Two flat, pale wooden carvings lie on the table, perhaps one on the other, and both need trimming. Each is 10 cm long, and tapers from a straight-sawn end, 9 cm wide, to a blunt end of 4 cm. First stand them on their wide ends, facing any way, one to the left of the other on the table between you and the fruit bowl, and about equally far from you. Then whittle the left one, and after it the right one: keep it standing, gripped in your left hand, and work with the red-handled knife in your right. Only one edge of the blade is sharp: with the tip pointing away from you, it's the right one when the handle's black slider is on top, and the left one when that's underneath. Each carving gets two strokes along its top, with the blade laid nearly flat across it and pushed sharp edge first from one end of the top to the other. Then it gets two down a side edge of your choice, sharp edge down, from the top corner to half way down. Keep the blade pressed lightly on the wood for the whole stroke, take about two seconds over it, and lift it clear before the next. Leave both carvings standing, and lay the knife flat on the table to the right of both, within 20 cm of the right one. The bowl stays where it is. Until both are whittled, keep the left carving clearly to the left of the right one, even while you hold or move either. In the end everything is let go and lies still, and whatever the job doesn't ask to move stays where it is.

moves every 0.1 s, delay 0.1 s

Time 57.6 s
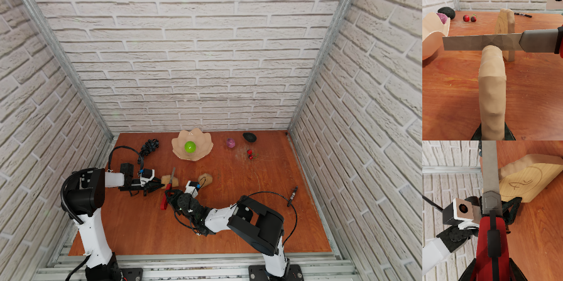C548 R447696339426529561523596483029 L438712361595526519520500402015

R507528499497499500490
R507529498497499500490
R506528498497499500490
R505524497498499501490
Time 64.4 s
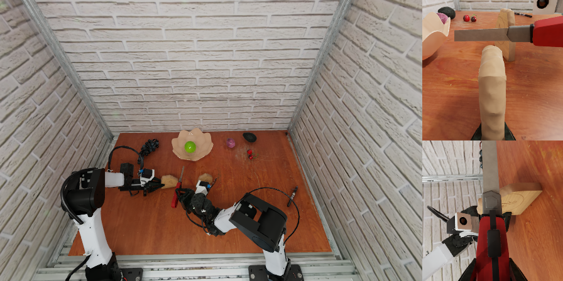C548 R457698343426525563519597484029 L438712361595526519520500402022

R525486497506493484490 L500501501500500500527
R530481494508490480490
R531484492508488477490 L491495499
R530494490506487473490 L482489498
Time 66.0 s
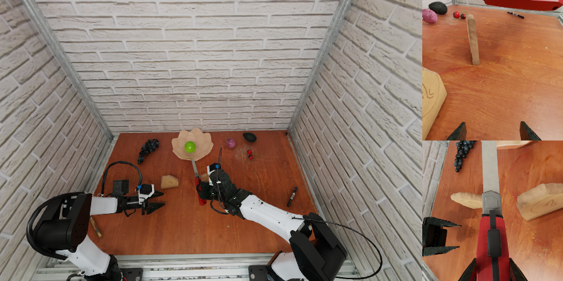C548 R485688343439563548578557524029 L446706336591532525528495404050

R521492492503490482490 L536492519507487500500
R521492491503491483490 L534490525508486499500
R522492492503491482490 L532493533508484497500
R523493492503492483490 L527495538508483495500
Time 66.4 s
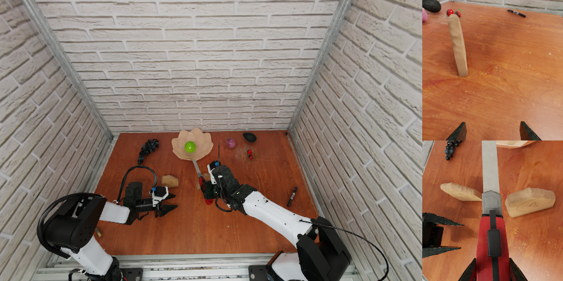C548 R490687342445570545584543534029 L459708337589534530533496406050

R522493494503493484490 L523494539509483494500
R518495493502494487490 L517487538510484493500
R516495494501495489490 L513480538512486493500
R514494494501496491490 L510479535512488493500
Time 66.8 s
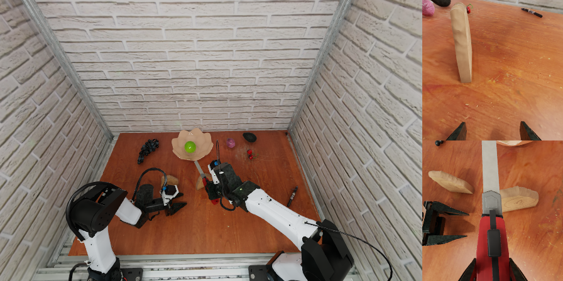C548 R495686341452576544586531541029 L466713343586533538542494410050

R513493496501497492490 L509482530511490494500
R511492496501498493490 L507485525510491494500
R510492496501499494490 L506485522509493495500
R509492496501499495490 L505484521509493495500
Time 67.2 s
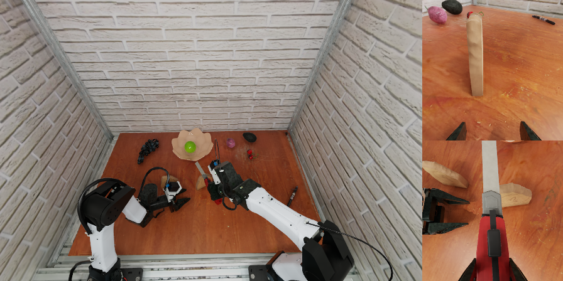C548 R497686341455578543586525544029 L469713348585529544547495412050

R509493496501499496490 L505483521509493495500
R509492496501499496490 L505484520509494495500
R508492497501500497490 L504486518508494496500
R506491497 L502485515508495496500
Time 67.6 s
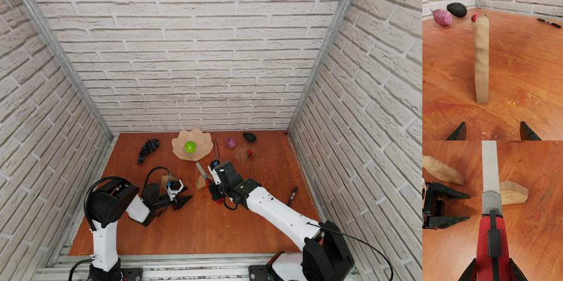C548 R498686341457580543586521546029 L471713351584528546549496413050

R505491497 L501484513508495496500
R505491497 L500483512508496497500
R504491497 L500484511508496497500
R504492497 L500484511508497497500
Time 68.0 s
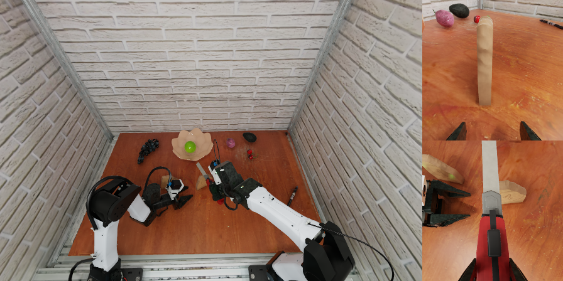C548 R499685341458580543586520546029 L471713351584527547550496414050

R502496498 L500484511508497497500
R502501499 L500485510507497497500
R501502499 L499489507505498498500
L499494504503499499500
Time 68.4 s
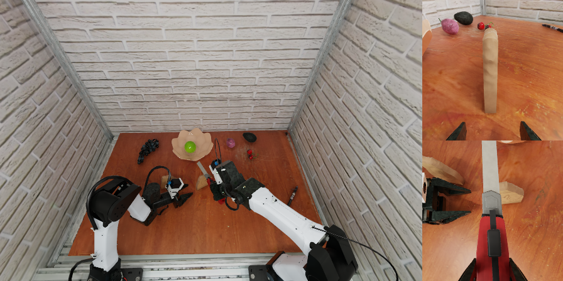C548 R500684340458580544587520546029 L471710353583523551552500415050

L499497502
hold
hold
hold
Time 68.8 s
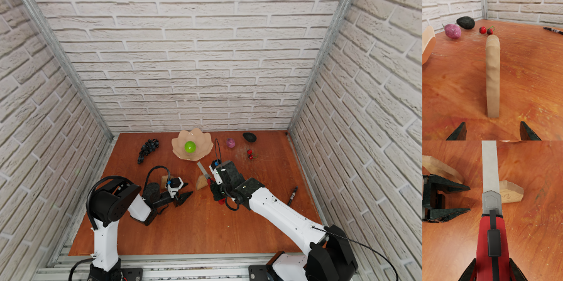C548 R500684340459580544587520546029 L471709354583521551552501415050

hold
R495507503 L508500503500500500493
R492514506500500499490 L515500507500500500493
R489518506 L520502511499500500495
R488519504 L520508509
R488516501 L516513507496499501500
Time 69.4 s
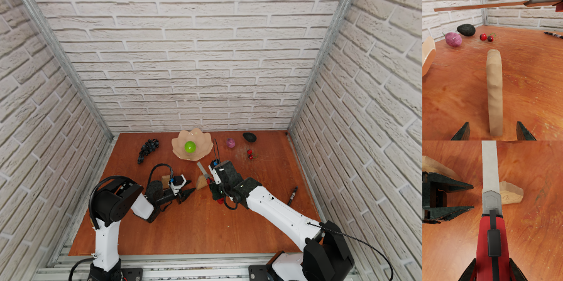C548 R498687342460580544587519545029 L476707358584518551552504414043

R490514499 L510514505495499502500
R493515498 L508513503495499502500
R495517496 L507511503495499502500
R495518495 L508511503496499502500
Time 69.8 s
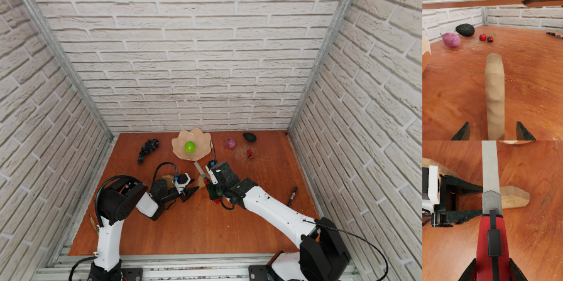C548 R496687342458579545587520546029 L479708360584518552552503415043

R495518495 L509512502495499502500
R495518495 L508513502495500502500
R496518495 L507512502496500501500
R497516495 L504511501496500501500
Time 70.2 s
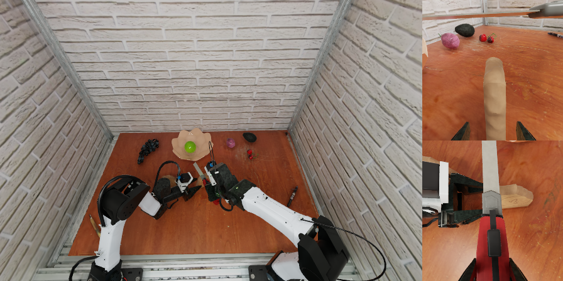C548 R494688342458579545587520546029 L482708361583518552552503415043

R498515496 L502510499496500502500
R499514496 L501508498496500502500
R499514496 L501507498497500501500
R499514496 L501506498497500501500
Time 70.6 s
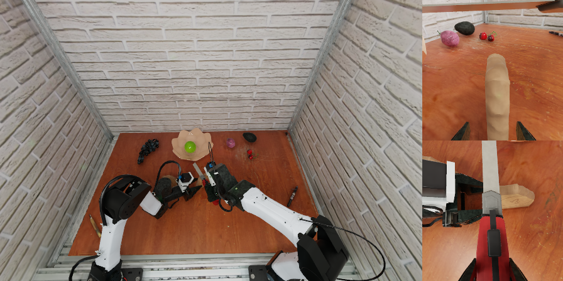C548 R494689342458579545587520546029 L482710362583519552553502415043

R500512496 L501506498497500501500
R500506498 L501506498
L501505498
L500503499
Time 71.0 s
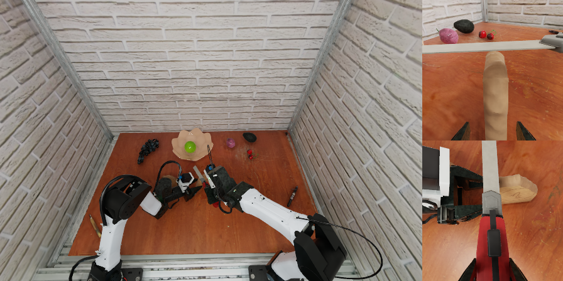C548 R494692341459580543587519546029 L482711361583521552552501415043

L500502500
hold
hold
hold
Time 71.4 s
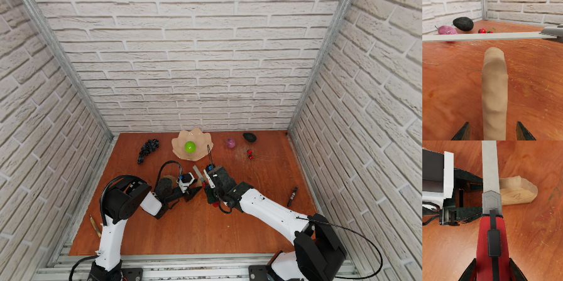C548 R494692341459580544587519546029 L482711361583521551553500415043

hold
R499502498499499500490 L500500500500500500460
R498505497 L500500500500500500460
R497509496 L500500500500500500480
R497513497 L500500500500500500486
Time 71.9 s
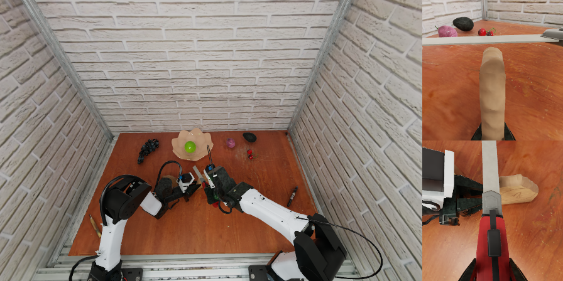C548 R494693340459580543586519546029 L482711361583521551553501415015

R500515497498499499490 L500500500500500500486
R502516497497500498490 L500500500500500500486
R508513499497501497490
R515514500496502496490
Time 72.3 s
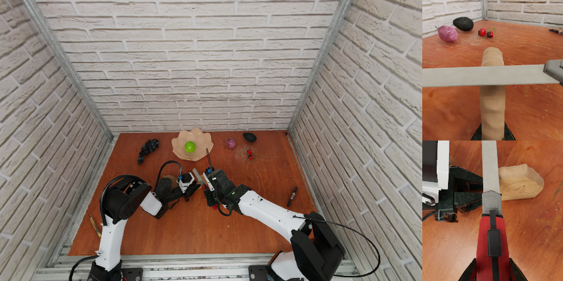C548 R493696339459581543586519547029 L482711361583521551553500415015

R517513501496502496490
R518513500495501496490
R517512499495500496490
R515512498495499496490
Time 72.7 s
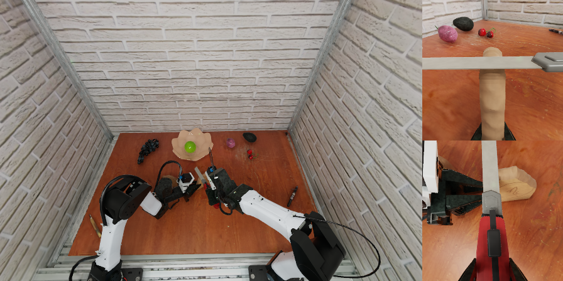C548 R496696341460581544587519544029 L482711361583521551553500415015

R514512497495499496490
R514512496495499496490
R514512496495499496490
R514512496495499496490
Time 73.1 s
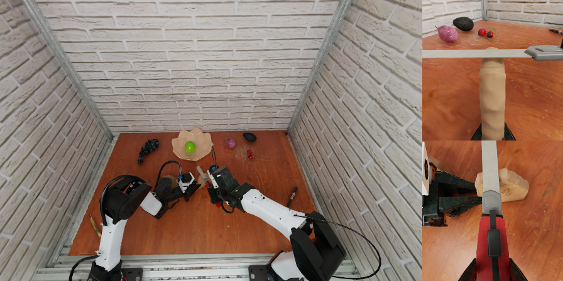C548 R498696343460581544588519544029 L482711361583521551553500415015

R515513496495499496490
R515513496495499496490
R516513496495499496490
R516512496495499496490
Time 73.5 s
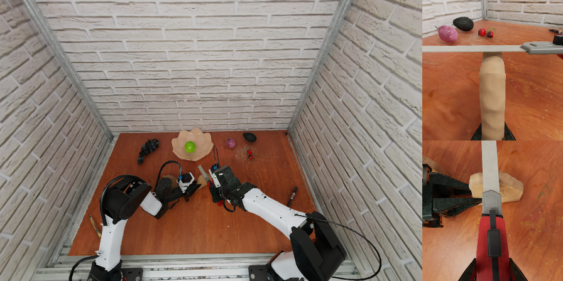C548 R500697344460580544588519544029 L482711361583521551553500415015

R512508497496498497490
R505504497497496499490
R500493497498496500490
R497482497499496501490
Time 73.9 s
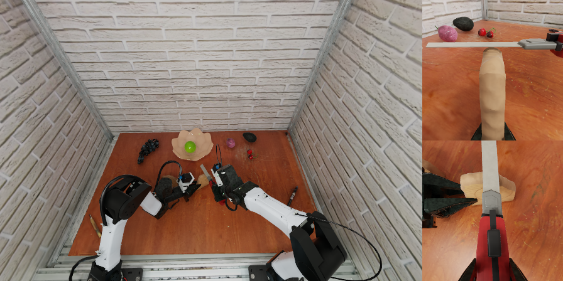C548 R502697345461581544588518544029 L483711361583521551553500415015

R489480493499496501490
R482479489500496501490
R478483487501497502490
R478487487
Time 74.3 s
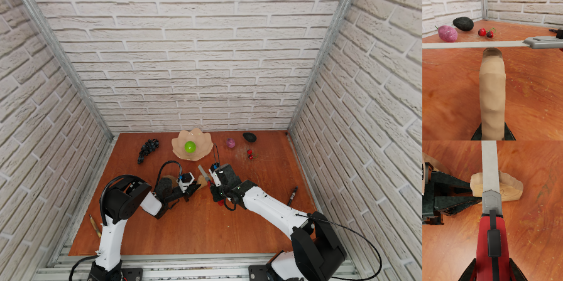C548 R497695342459582541586519548029 L483711361583521551553500415015

R486492493
R491495498501503501490
R496498502501503501490
R497501503502502501490
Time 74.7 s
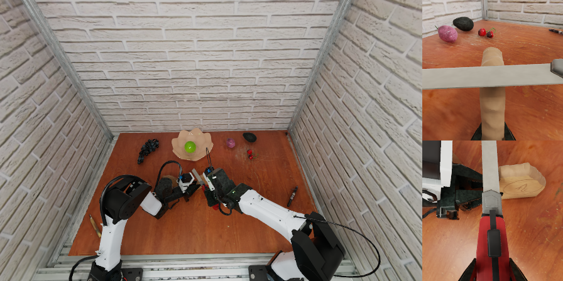C548 R493695339459582541586519548029 L483711361583521551553500415015

R500506501500502500490
R503512498498501499490
R510513499496502497490
R515512501496502496490
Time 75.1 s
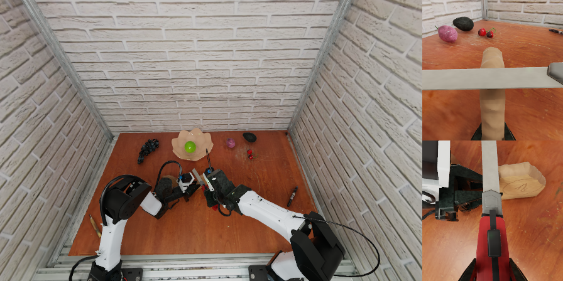C548 R493696339459581542586519547029 L483711361583521551553500415015

R516512501496502496490
R517512502496501496490
R516512500496500496490
R515511499496500496490
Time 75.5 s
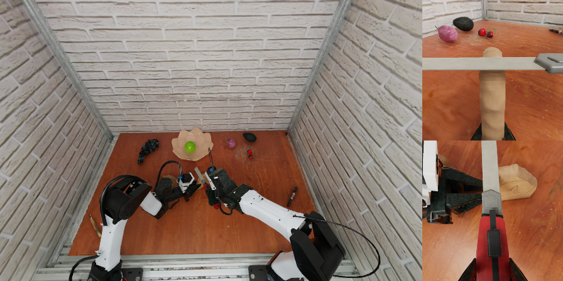C548 R496697341460581543587519545029 L483711361583521551553500415015

R514511498496499496490
R514511497496499497490
R514511497495499497490
R514511497495499497490
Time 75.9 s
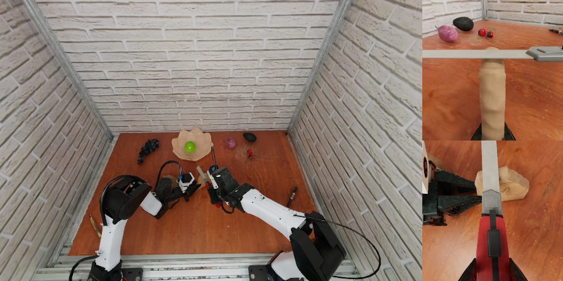C548 R498697343460581544588519544029 L483711361583521551553500415015

R515511497495499496490
R514511496495498496490
R514511496495498497490
R514511496495498497490
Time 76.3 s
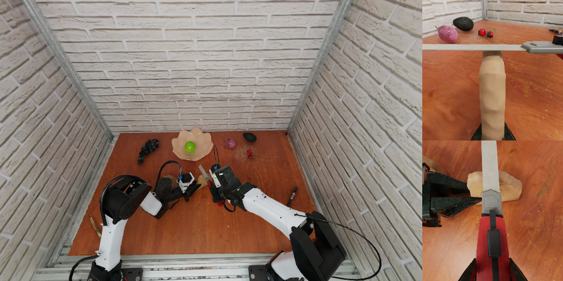C548 R500697344461581544588519544029 L483711361583521551553500415015

R509507497497498498490
R504503497498497500490
R500491498495497507490
R498479499492498515490
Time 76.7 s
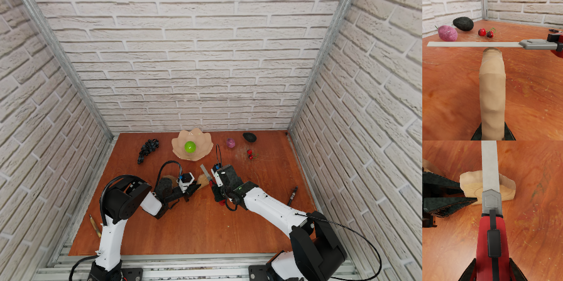C548 R502697345460581543588520544029 L483711361583521551553500415015

R498479499493498514490
R496478499492499517490
R495477499491500521490
R497476500489502525490
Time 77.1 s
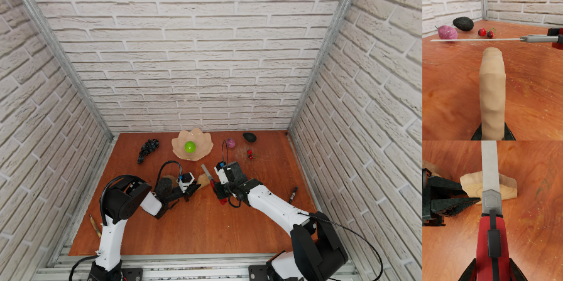C548 R503696345451579536585535540029 L483711361583521551553500415015

R498475501488502527490
R496475500488501528490
R496475500488501529490
R496478500488500529490
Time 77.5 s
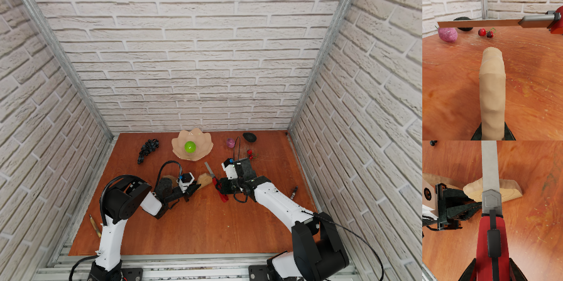C548 R505692347436570531577557528029 L483711361583521551553500415015

R497482499487500529490
R497488497486499529490
R497493496485499529490
R495496496485499529490
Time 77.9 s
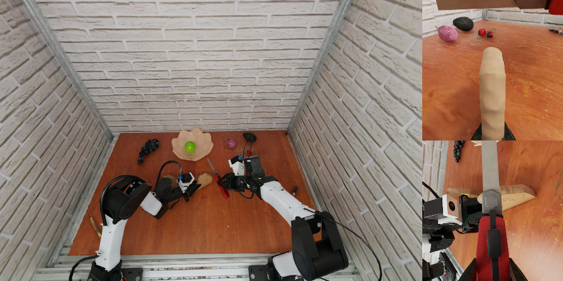C548 R506690348422556527561577516029 L483711361583521551553500415015

R494496496486500529490
R493496496488499527490
R493495497491499524490
R493493499493499522490
